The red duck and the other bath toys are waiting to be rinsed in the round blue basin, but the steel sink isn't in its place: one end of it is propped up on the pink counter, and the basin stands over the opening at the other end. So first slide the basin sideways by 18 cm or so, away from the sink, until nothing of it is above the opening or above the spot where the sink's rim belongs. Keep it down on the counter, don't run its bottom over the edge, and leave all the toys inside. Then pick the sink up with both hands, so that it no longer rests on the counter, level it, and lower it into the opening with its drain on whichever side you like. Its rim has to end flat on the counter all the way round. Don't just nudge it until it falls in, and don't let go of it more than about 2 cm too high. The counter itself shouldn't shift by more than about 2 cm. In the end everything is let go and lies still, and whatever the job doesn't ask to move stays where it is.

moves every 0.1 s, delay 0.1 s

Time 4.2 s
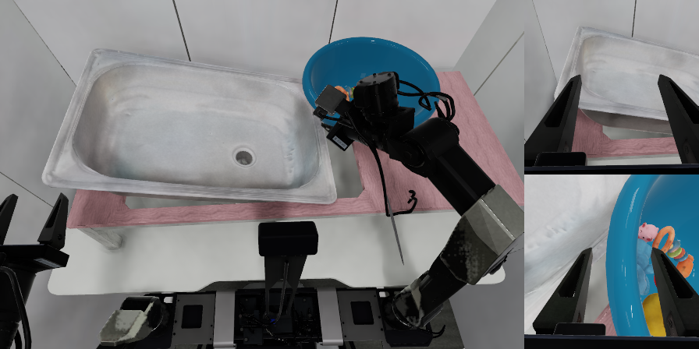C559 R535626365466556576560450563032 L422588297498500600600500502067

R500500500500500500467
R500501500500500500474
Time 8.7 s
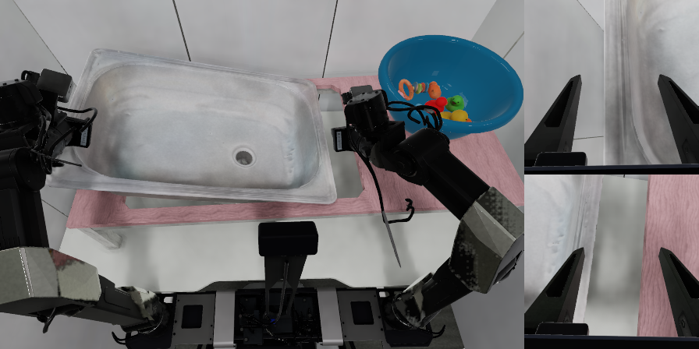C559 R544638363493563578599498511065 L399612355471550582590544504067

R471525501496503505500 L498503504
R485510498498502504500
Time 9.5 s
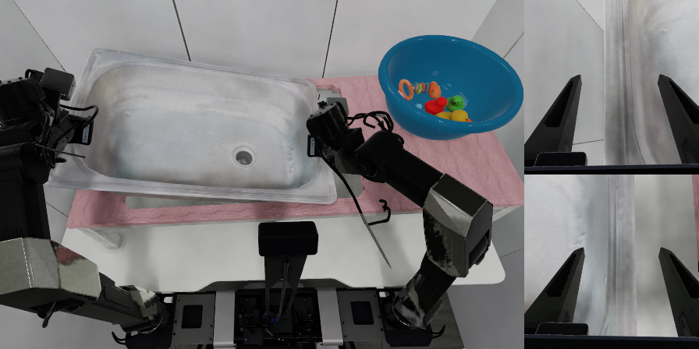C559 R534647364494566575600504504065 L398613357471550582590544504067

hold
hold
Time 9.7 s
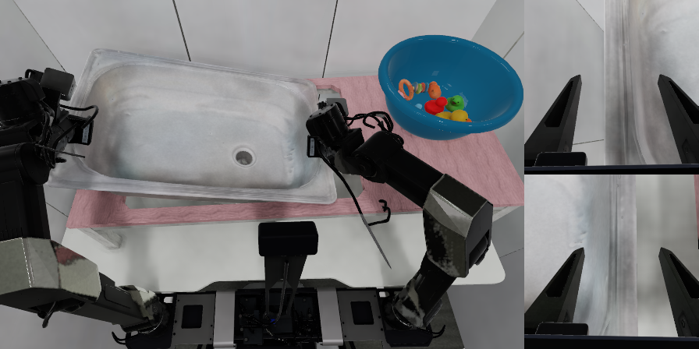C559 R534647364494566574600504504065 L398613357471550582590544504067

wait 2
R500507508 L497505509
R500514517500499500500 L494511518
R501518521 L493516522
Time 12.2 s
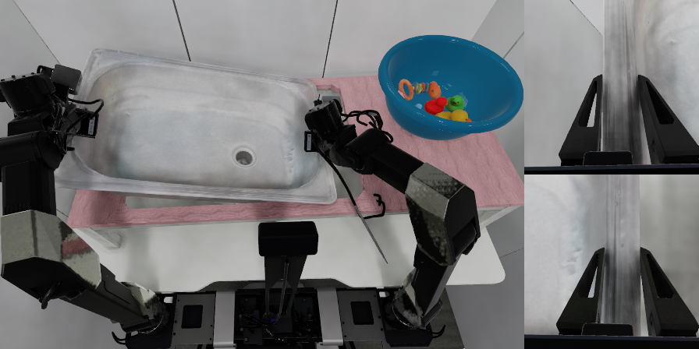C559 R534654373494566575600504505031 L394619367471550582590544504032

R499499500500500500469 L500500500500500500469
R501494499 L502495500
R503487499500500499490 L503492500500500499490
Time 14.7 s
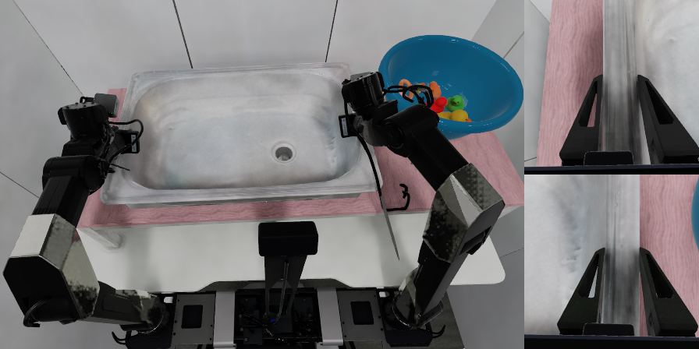C559 R556639373510566574598479505031 L412640367485556581598520504031

hold
hold
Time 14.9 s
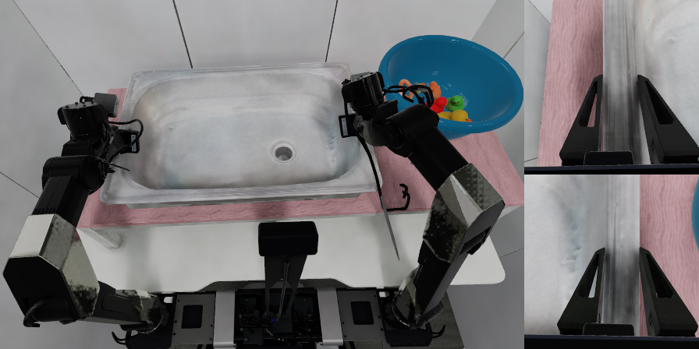C559 R556639373510566574598479505030 L412639367485556581598520504031

R500510500 L500508500
R500519500499500499490 L500518500
R500525500498499499490 L501525499498500499490
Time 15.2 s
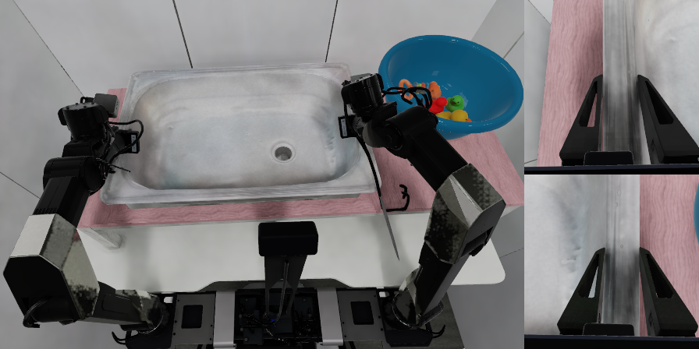C559 R555640374510566575598479505030 L411641367485556582598521504031

R500526499497499499490 L501527498
R501522499 L501523499
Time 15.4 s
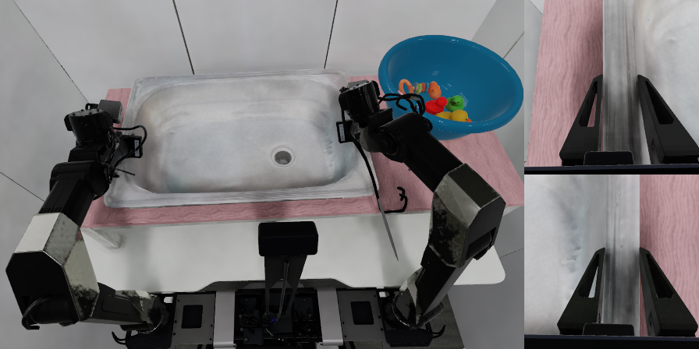C559 R555645374510567574598479505030 L411646367485557581598521504031

R501519499 L501519499
R501514499 L501513499
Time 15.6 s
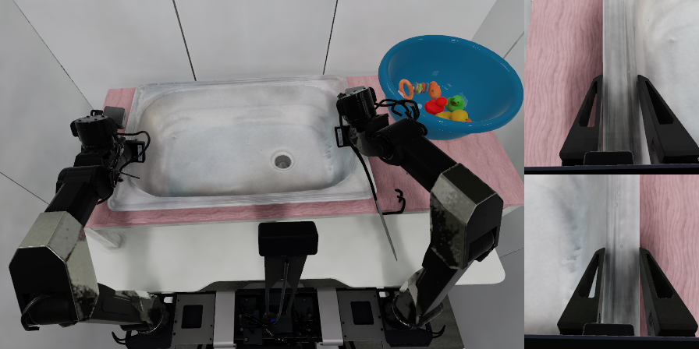C559 R555650374510567573598479505030 L411650367485558580598520504031

R501511499 L501510499
R501506499 L501505500
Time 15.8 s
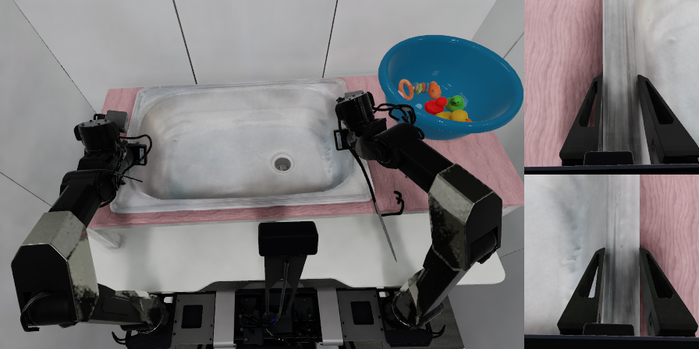C559 R555652374510567573598479505030 L411653367485558580598520504031

R501502499
hold
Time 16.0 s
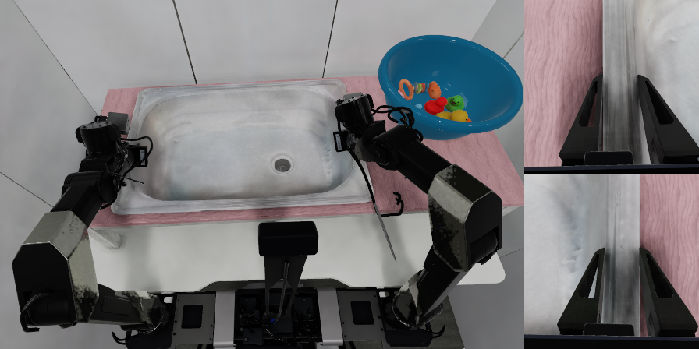C559 R555653374510567573598479506030 L411654367485558580598520504031

hold
hold
R501500499500500500536 L501500500500500500536
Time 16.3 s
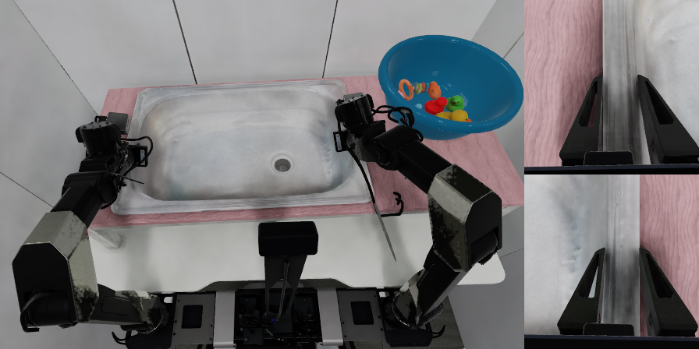C559 R555653374510567573598479505030 L411654367485558580598520504031

R501500499500500500536 L501500500500500500536
R502505497498500499529 L500504498498499499529
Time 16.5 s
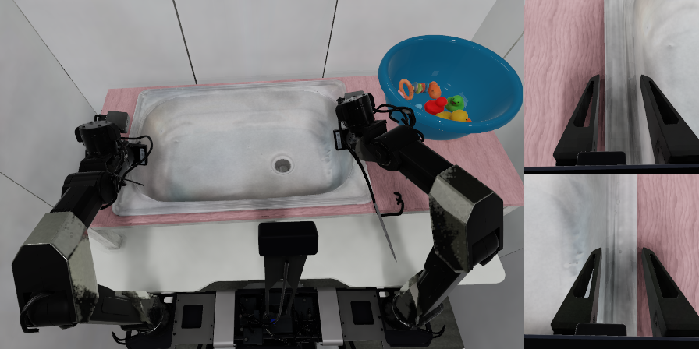C559 R555650374509564576598481505046 L412651368485554583598521504046

R502517497493500497509 L499516496494499499510
R502517498494500497500 L499515498495499500500
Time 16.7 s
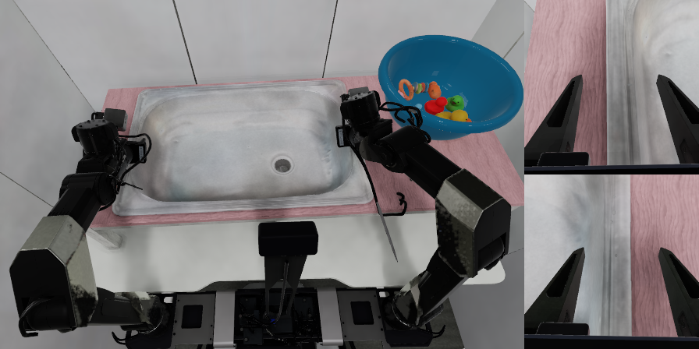C559 R555649374509564576598481505065 L412650368485554583598521504065

R501511499496500498500 L499510498496499500500
R501504499 L499506499
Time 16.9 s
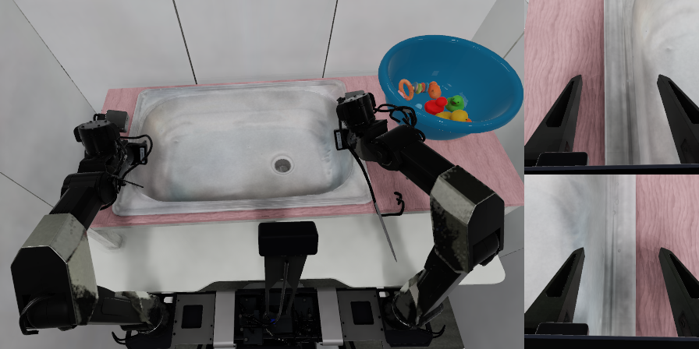C559 R555652374510566574598480505065 L412652367485556582598521504066

R500492493 L500494492
R499483486 L502485485
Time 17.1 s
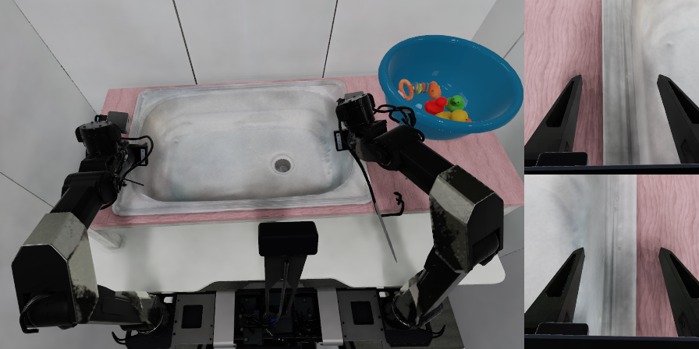C559 R555652373510567574598479506065 L412653367485557581598520504066

R495466476 L504468473
R493455468 L506457464
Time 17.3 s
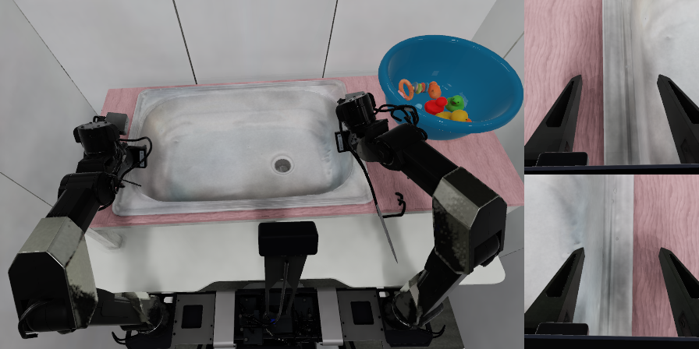C559 R556649370511568572597478506065 L412651363485559579598520504066

R493458473 L505459468504500500500
R494468480 L504467476504500500500
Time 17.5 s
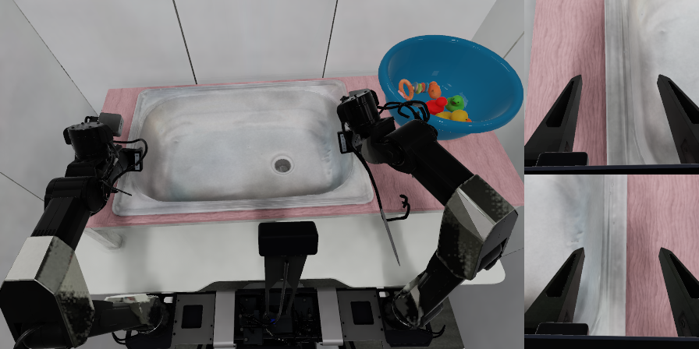C559 R555640364511568573598478505065 L414643357485558580598520504066

R497484490 L502483487
R497495498 L501492496
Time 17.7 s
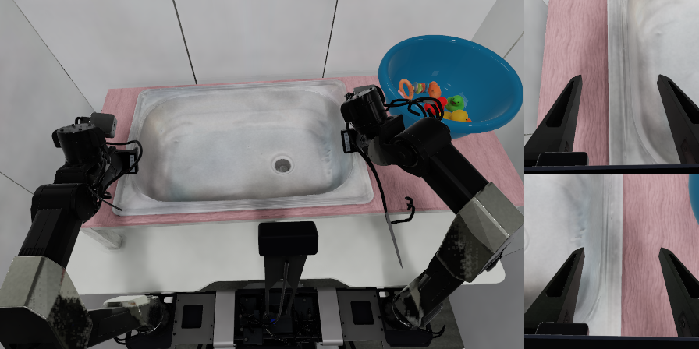C559 R554634360510567574598479505065 L414638353485557581598520504066

L500498499
hold
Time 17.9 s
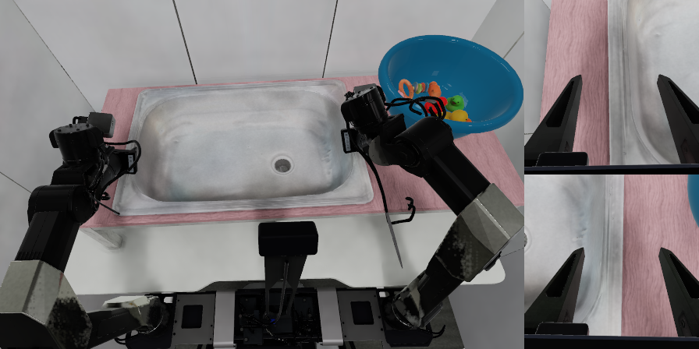C559 R554634360510567574598479506065 L415637352485556581598520504066

hold
hold
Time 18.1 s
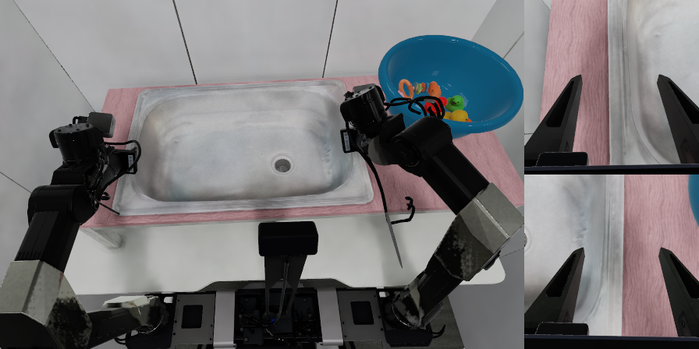C559 R554634360510567574598479506065 L415637352485556581598520504066

hold
hold
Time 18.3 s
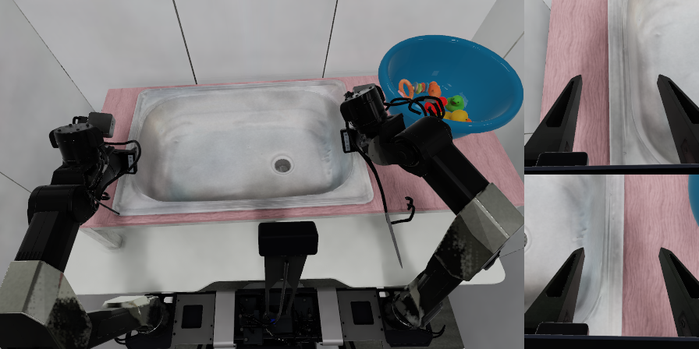C559 R554634360510567574598479506065 L415637352485556581598520504066

hold
hold
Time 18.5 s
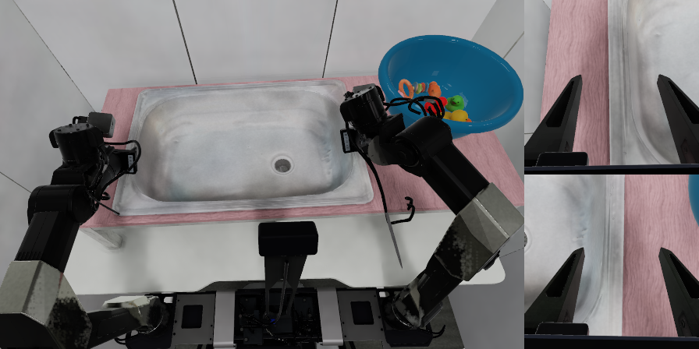C559 R554634360510567574598479506065 L415637352485556581598520504066

hold
hold
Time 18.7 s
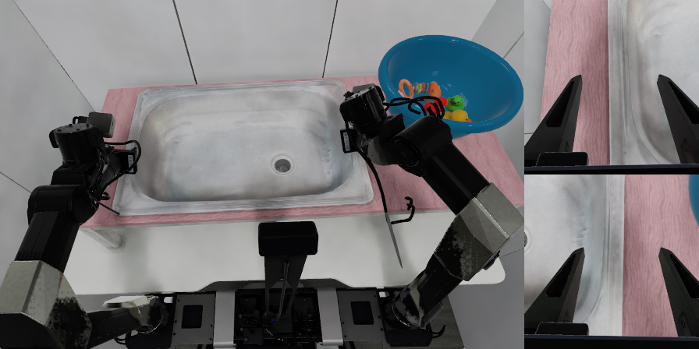C559 R554634360510567574598479506065 L415637352485556581598520504066

hold
hold
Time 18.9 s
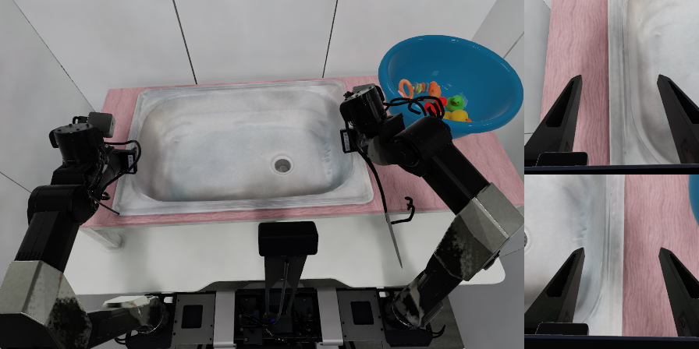C559 R554634360510567574598479506065 L415637352485556581598520504066

hold
hold
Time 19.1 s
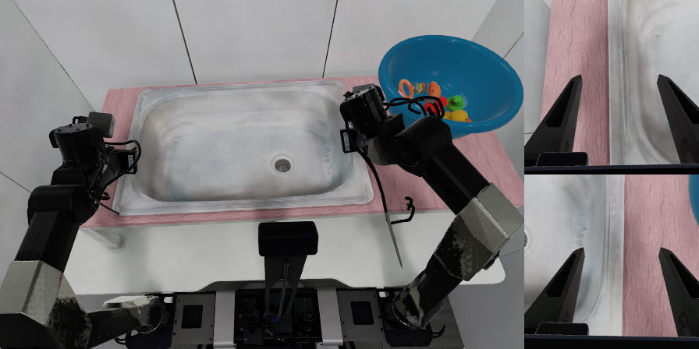C559 R554634360510567574598479506065 L415637352485556581598520504066

done
